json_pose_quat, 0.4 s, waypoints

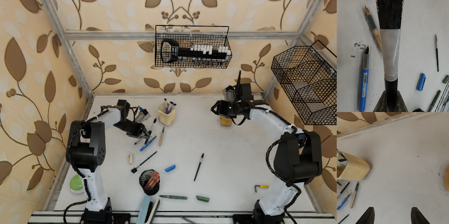R 465 -184 173, 56 43 -71, 10 -88 -46, 45. L 367 162 86, 2 -68 -74, -48 -65 59, 12. Camera -141 44 857, 66 1 -75, 1 -100 -1
{"right": {"position": [0.465, -0.184, 0.173], "rotation": [0.243, -0.923, 0.024, -0.296], "gripper": 0.045}, "left": {"position": [0.367, 0.162, 0.086], "rotation": [0.349, 0.903, -0.228, 0.100], "gripper": 0.012}}

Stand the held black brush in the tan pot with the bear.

{"right": {"position": [0.370, -0.062, 0.195], "rotation": [0.511, -0.811, -0.200, -0.200], "gripper": 0.046}, "left": {"position": [0.332, 0.040, 0.131], "rotation": [0.512, 0.767, -0.358, 0.147], "gripper": 0.000}}
